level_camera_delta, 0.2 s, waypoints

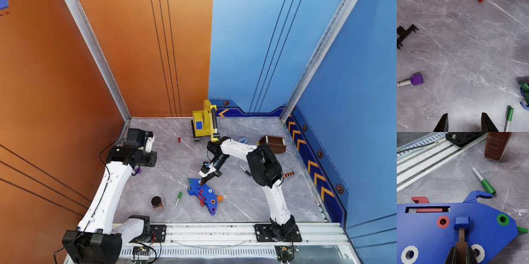R 26 807 352, -58 57 -59, -72 -1 70, 10. L -222 656 394, 7 88 47, 99 0 -14, 34. Camera 874, 0 76 65, 100 0 0

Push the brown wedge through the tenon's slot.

R507502510500502497490 L499499500499500500499
